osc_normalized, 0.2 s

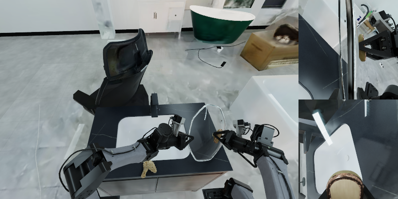R 241 -300 161, 68 45 -58, -19 -65 -73, 34. L 232 -150 182, 21 -94 -27, -69 -34 64, 23. Camera -62 64 808, 66 -4 -75, -6 -100 0

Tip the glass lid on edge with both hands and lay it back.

[-0.093, -0.080, 0.024, 0.126, -0.168, -0.006, 1.00, -0.112, -0.091, 0.072, 0.111, -0.167, -0.001, 0.74]
